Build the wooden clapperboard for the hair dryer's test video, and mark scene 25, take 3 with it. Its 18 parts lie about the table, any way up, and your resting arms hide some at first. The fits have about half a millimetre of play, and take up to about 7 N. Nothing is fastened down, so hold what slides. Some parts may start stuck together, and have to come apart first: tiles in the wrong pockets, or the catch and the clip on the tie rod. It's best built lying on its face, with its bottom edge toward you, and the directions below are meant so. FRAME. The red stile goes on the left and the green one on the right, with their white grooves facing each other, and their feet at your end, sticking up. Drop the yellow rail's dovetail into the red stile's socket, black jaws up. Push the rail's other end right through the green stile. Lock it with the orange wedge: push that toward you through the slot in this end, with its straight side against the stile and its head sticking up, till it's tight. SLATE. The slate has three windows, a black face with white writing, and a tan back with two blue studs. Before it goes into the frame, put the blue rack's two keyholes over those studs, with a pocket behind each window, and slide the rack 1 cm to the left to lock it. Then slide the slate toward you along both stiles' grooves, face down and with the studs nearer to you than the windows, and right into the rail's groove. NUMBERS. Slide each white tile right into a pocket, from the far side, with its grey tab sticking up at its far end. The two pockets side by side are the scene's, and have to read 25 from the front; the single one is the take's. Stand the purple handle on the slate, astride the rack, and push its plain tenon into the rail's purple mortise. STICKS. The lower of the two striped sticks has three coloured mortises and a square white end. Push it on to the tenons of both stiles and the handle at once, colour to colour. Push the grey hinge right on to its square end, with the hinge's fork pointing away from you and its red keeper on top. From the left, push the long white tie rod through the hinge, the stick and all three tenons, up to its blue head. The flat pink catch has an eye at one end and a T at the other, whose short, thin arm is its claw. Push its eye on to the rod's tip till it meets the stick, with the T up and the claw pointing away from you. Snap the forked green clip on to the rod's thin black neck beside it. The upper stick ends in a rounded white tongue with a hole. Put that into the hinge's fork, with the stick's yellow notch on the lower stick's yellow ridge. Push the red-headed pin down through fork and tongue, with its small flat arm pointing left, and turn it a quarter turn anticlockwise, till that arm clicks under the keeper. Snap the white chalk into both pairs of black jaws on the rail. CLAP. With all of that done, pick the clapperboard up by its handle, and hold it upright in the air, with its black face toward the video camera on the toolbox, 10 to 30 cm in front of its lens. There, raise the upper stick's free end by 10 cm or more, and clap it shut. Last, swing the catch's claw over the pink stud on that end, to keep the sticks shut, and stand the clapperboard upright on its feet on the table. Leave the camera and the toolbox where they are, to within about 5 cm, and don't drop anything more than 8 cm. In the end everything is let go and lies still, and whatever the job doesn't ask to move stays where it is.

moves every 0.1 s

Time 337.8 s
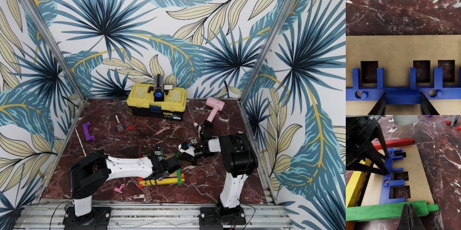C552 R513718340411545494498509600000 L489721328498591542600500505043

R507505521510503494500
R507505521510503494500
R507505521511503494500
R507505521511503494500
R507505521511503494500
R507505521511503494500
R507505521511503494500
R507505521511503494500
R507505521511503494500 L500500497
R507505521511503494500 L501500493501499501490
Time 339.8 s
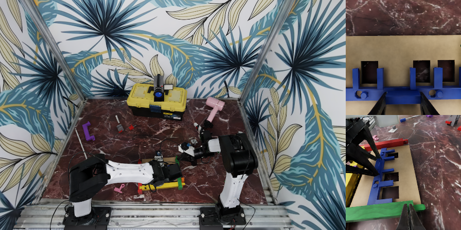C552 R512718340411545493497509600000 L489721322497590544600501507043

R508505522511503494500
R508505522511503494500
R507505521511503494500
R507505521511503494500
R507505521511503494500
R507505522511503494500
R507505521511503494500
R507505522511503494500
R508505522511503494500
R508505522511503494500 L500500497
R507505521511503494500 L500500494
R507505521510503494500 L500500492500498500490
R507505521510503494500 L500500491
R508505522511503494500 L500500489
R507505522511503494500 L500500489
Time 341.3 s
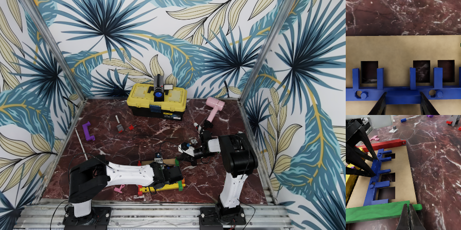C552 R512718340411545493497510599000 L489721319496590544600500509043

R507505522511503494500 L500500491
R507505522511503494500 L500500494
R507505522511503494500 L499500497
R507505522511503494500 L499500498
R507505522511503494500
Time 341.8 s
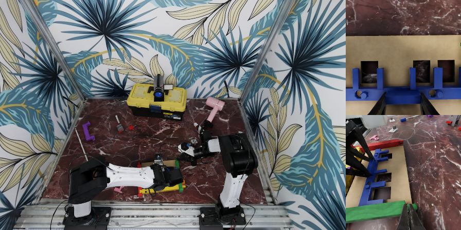C552 R512718340411545493497509600000 L489721317496590544600500509043

R507505521511503494500
R507505521510503494500
R505500519509502497500 L499500503
R500488515508501503500 L498500512503496500490
R497483512507500507500 L496500514504495500490
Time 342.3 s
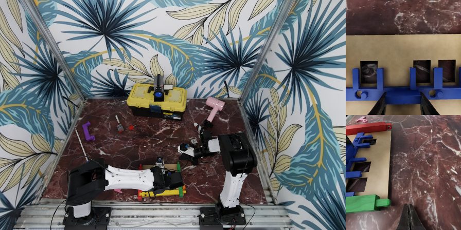C552 R515724343417555499501503600000 L491721313498592540600501504043

R496483509505499507500 L497500513504495500490
R495483506504498507500 L497500512504496500490
R495485503502498506500 L498499510504496500490
R496489499501498505500 L500500507503497500490
R497493497500499503500 L501500504503498500490
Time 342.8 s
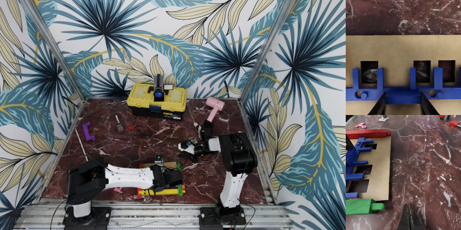C552 R514720346414551500500499600000 L490721315497591542600501506043

R499496497 L501501503
R500499497 L502501502
R500501497 L502501501
R500503497 L502500500
R501503498 L502500500
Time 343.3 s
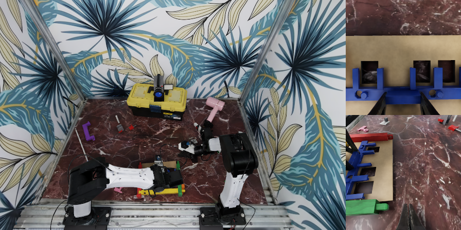C552 R514719346413550500500499600000 L489721316496590543600501508043

R501502498 L502500499
R501502498 L502500499
R500502498 L502500499
R500502499
hold
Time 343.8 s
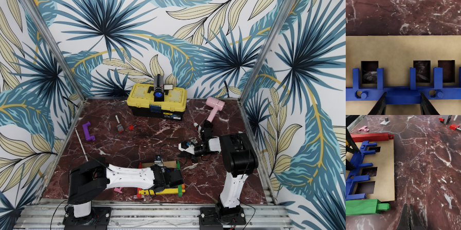C552 R514719345413550500500500600000 L490721316496590544600501508043

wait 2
L501500497499501500490
L501500494499502500490
L501500493
L501500491499503500490
L501500488498504500490
L500500488498504500490
L499500491498503500490
L498500493
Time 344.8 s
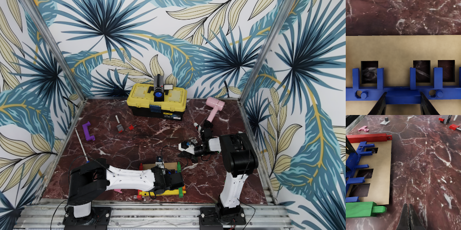C552 R514720345413550500500500600000 L491721314497590544600501506043

L497500494
L497500494
L497500494
L497500494
L497500495
L497500495
L498500497
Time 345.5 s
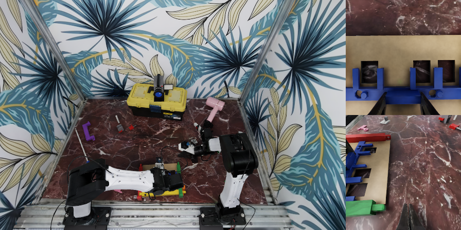C552 R514720345414550500500500600000 L490721313498590543600500505043

L498499498
hold
hold
hold
hold
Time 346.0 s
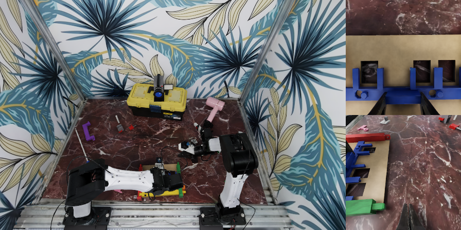C552 R514720345414550500500500600000 L490721312498591542600500504043

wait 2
L499500508
L499500514
L499500520
L499500523
L500500527
L501500527
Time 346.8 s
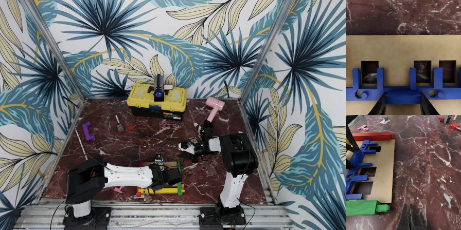C552 R514720345414550500500500600000 L489721317498591541600501503043

L502500528501499499490
L503501529
L505501529
L507501529501499497490
L509502528501499497490
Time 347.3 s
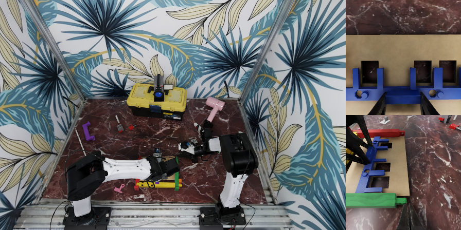C552 R514720345414550500500500600000 L486720325496592540600503503043

L510503529501499497490
L512503529502499497490
L512503530502499497490
L511503529502499496490
L511503528502499496490
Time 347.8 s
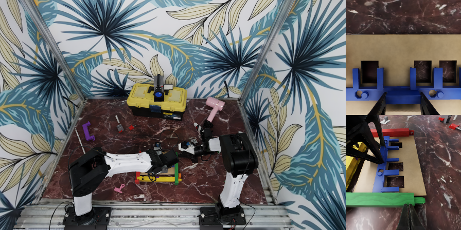C552 R514720345414550500500500600000 L486720332496592539600503503043

L510503526502498497490
L511503524502498497490
L511503522502498496490
L510503520502499497490
L510503521502499497490
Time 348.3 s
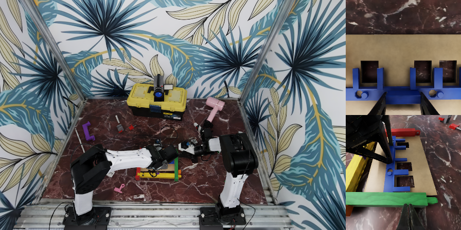C552 R514720345414550500500500600000 L486720336496592539600503503043

L510503522502498497490
L510503520502498496490
L509503516502498496490
L510503513502498497490
L510503512503498497490
